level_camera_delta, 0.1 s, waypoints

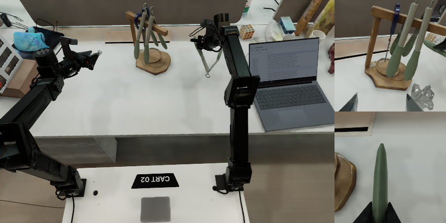R 149 724 762, -40 74 54, 91 36 19, 15. L -296 604 592, 58 23 79, 81 -29 -51, 46. Camera 847, 0 88 48, 100 0 0

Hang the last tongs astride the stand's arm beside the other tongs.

R493481496498511509485 L500501500500500500499
